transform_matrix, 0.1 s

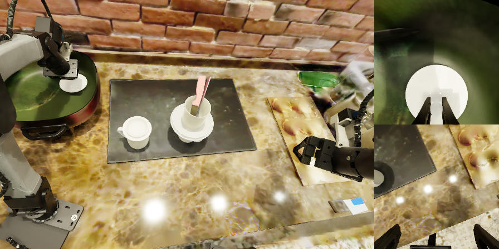R 281 -348 306, 47 2 -88, 1 -100 -2, 93. L 427 454 103, 37 13 -92, 33 -95 0, 16. Camera 2 -4 710, 53 -2 -85, 25 -95 18
right matrix: 0.885 0.006 0.465 0.281 -0.002 -1.000 0.018 -0.348 0.466 -0.016 -0.885 0.306; gripper: 0.093
left matrix: 0.868 0.326 0.375 0.427 0.299 -0.945 0.128 0.454 0.396 0.001 -0.918 0.103; gripper: 0.016

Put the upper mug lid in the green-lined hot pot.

left matrix: 0.866 0.323 0.382 0.429 0.297 -0.946 0.129 0.454 0.403 0.002 -0.915 0.106; gripper: 0.000
